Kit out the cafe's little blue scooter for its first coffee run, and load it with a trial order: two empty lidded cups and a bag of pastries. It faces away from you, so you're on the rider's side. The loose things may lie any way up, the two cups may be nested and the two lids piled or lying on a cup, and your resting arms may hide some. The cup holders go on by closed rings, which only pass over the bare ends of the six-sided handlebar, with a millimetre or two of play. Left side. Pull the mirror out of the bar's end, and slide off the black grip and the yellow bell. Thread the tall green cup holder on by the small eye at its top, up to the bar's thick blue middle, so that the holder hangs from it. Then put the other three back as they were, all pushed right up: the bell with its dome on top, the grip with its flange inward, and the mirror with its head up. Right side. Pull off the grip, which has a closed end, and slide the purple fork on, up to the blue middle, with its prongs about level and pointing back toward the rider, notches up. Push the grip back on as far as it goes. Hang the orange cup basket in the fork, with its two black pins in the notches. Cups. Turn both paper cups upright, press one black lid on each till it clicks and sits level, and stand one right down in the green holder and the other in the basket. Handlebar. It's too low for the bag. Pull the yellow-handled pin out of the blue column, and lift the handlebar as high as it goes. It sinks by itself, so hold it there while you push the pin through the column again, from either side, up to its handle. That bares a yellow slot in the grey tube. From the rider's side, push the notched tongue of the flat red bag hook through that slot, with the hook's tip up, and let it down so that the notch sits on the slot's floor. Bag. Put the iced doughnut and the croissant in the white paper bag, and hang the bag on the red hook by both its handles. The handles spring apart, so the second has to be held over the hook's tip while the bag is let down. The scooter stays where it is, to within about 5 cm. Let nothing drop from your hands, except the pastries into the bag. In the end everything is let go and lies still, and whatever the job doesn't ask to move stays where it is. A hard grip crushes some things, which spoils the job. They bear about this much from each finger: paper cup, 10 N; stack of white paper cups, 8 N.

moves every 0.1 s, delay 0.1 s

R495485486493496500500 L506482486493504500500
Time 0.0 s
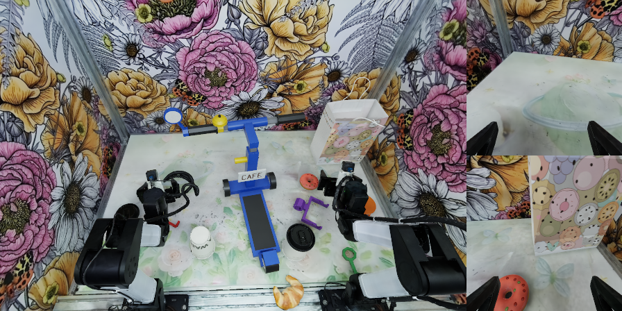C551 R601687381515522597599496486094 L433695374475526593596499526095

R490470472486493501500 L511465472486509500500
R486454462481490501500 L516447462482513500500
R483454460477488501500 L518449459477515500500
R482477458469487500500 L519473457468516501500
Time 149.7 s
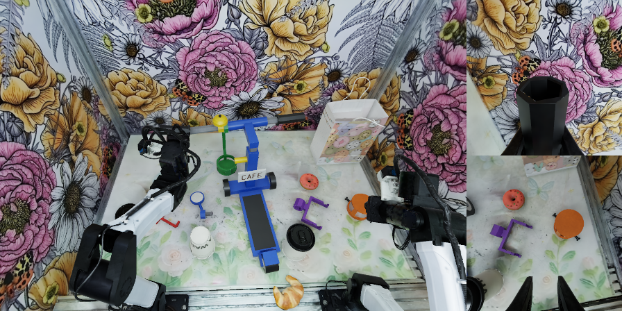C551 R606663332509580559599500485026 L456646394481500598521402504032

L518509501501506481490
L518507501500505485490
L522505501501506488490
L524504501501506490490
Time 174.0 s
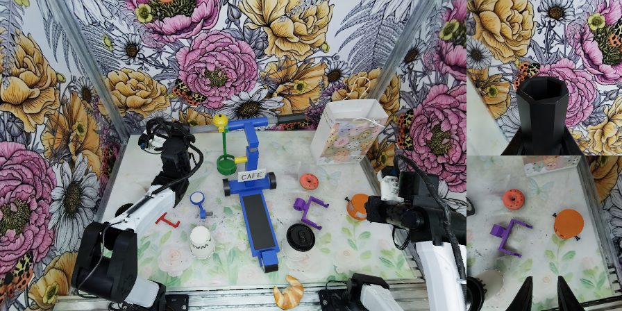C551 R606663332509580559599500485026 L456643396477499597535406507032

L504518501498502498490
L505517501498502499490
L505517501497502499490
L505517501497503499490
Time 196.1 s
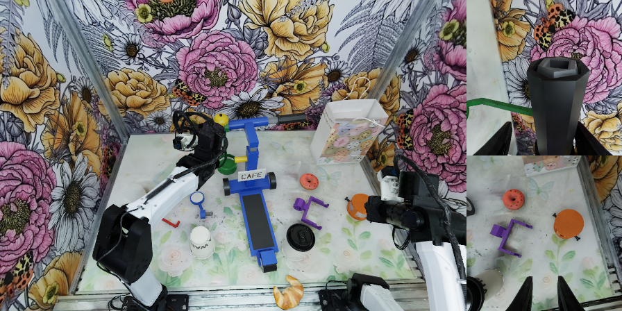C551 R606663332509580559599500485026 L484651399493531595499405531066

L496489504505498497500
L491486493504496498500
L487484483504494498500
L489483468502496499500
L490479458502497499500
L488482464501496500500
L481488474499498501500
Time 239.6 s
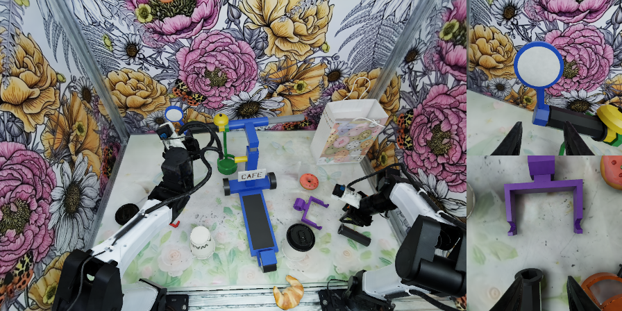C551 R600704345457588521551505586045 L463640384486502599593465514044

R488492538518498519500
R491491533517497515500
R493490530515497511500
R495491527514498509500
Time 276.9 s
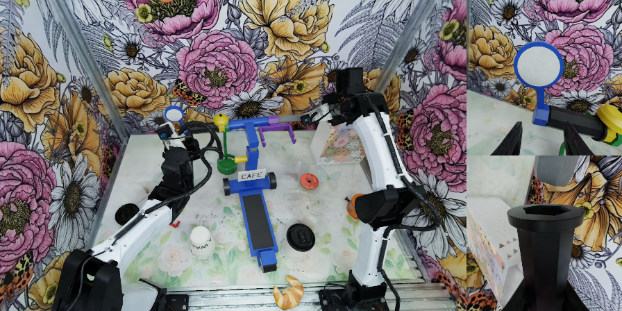C551 R589640414509565575464432564032 L463640384486502599593465514044

R499502512503500498490
R499502512503500498490
R499503511
R499501507
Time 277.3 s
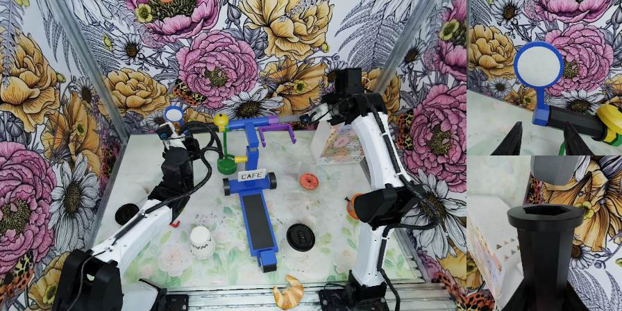C551 R588641416510564576463432563032 L463640384486502599593465514044

R500498503
hold
hold
hold
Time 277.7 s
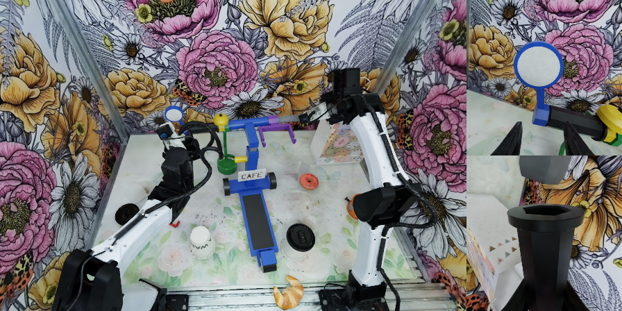C551 R588641417510563577463430561032 L463640384486502599593465514044

hold
R500499498
R500499498
R500499498
R500498498
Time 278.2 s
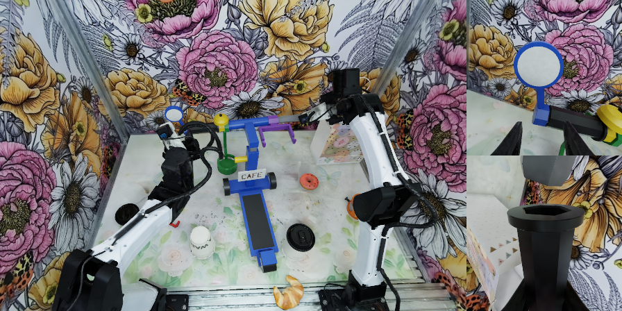C551 R588642417510563577463431562032 L463640384486502599593465514044

R500497498
R500497498
R500497498
R500497498
R500497498
R500497499
R500497499
R497498498499499501490
R494498498
R491499499
R490502500498499501490
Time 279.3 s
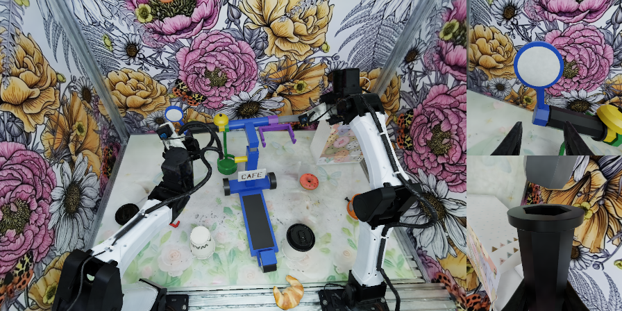C551 R587640417510563577462431561032 L463640384486502599593465514044

R491505501
R492506502497501501490
R495513504496502501490
R498518505495502501490
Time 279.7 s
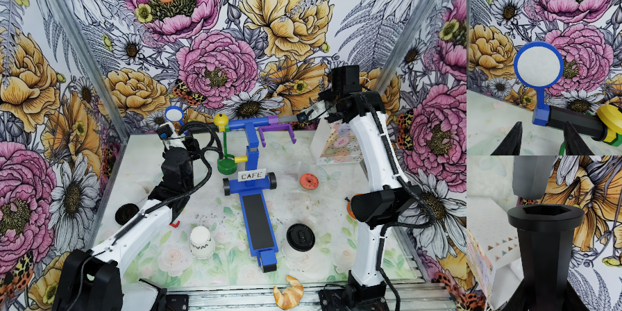C551 R584636416508562578461429559032 L463640384486502599593465514044

R500519504495502501490
R501518505496502501490
R501517505496502501490
R501517505496502501490
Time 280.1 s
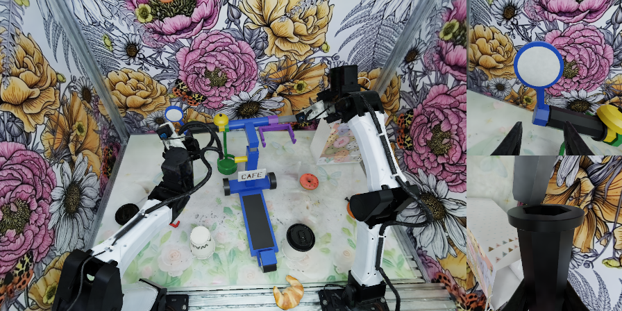C551 R584637415509562578461430560032 L463640384486502599593465514044

R500516505496501501490
R500514504497501501490
R499508502
hold
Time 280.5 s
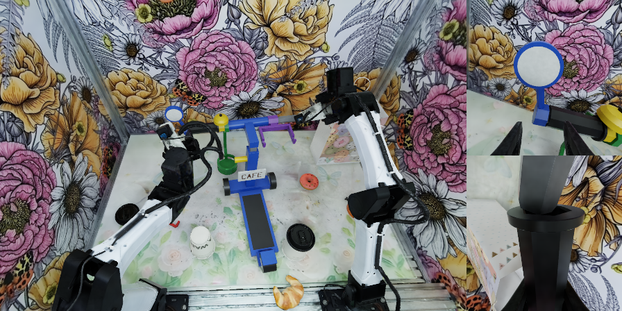C551 R585642417511565576463432563032 L463640384486502599593465514044

hold
hold
R499502499
R499504499
R499506499500499502490
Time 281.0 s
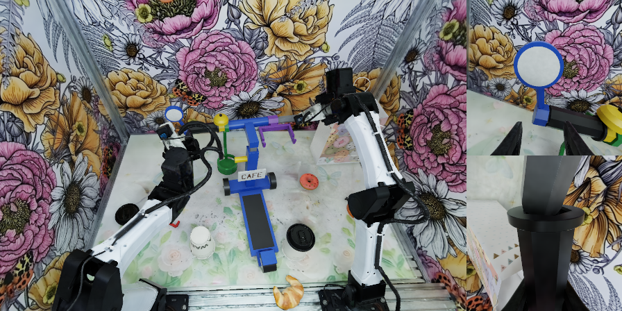C551 R584644417510566575464433564032 L463640384486502599593465514044

R500502498501499502490
R501505498499499503490
R501507498498499504490
R501507498498499502490
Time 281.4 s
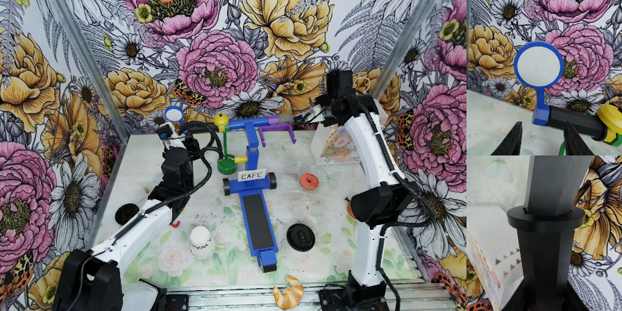C551 R584644417507566575466431564032 L463640384486502599593465514044

R500506498
R501505498
R501504498
R501504498
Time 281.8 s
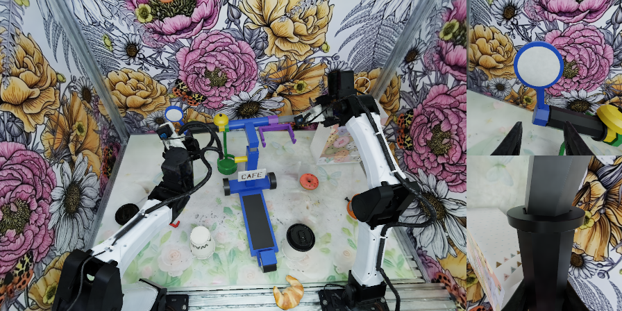C551 R584645417506566575467430564032 L463640384486502599593465514044

R501504498
R501504498
R501504498
R501504498
R501504498
R501504498
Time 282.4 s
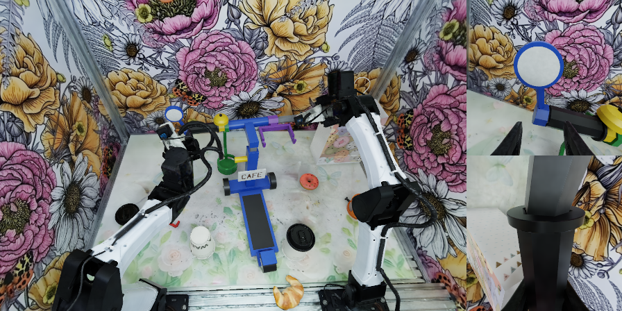C551 R584645417506565575467430563032 L463640384486502599593465514044

R501504498
R501504498
R501504498
R501509498497500505490
R500514499496500511490
R494516498496498516490
R489517498495497519490
R483516497495496520490
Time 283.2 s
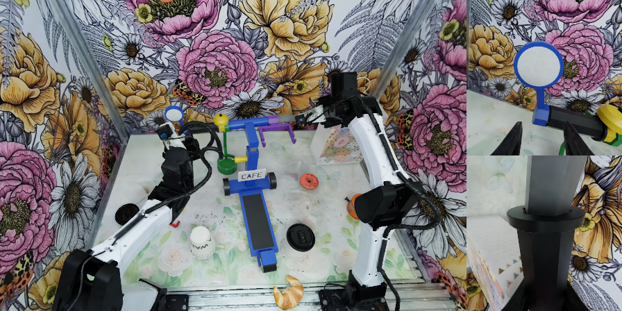C551 R584647417498567575475427564032 L463640384486502599593465514044

R480513496495495519490
R480510496496496515490
R478507496496495512490
R480504496497496510490
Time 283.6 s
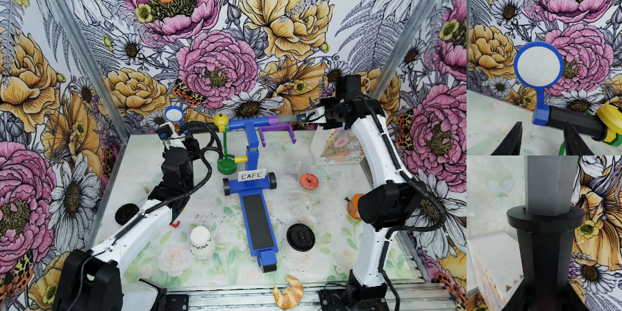C551 R581649417487568572485426566032 L463640384486502599593465514044

R480503495497496510490
R480502496498496509490
R478501496498495507490
R477499496499495506490
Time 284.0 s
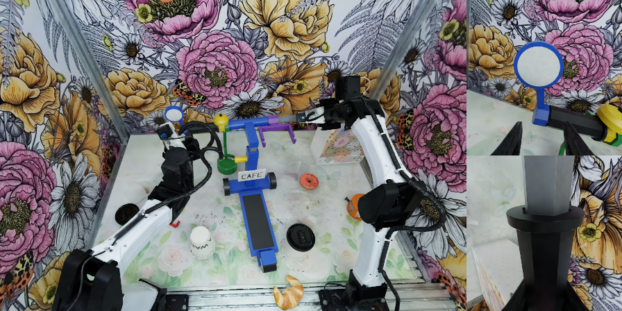C551 R580650416484568572489427567032 L463640384486502599593465514044

R475498495499495505490
R475498496499494505490
R476498496500494505490
R476498496500494504490
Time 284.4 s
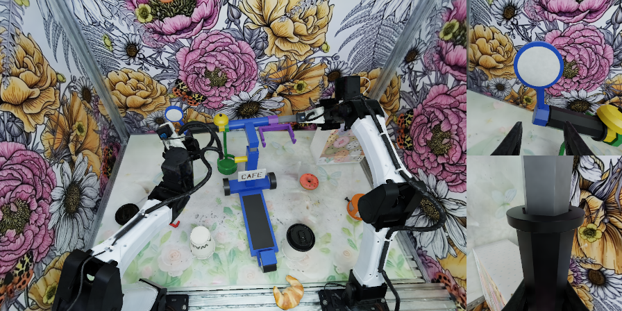C551 R580650416484568571489427567032 L463640384486502599593465514044

R476498496500494504490
R476498496499494504490
R476498496499494504490
R476498496499494504490
R477498496500494504490
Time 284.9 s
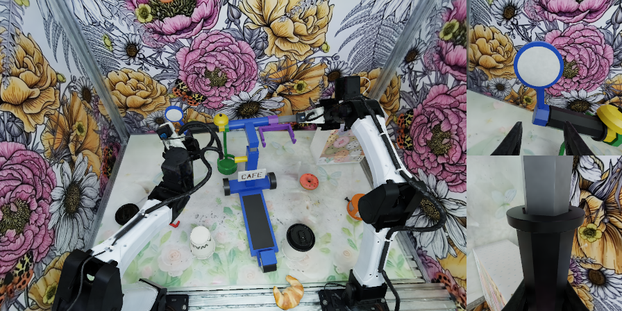C551 R580650416484568571490427567032 L463640384486502599593465514044

R467498494499493504490
R457499493498492505490
R447499491498492505490
R440499490498492505490
R444499491499491506490
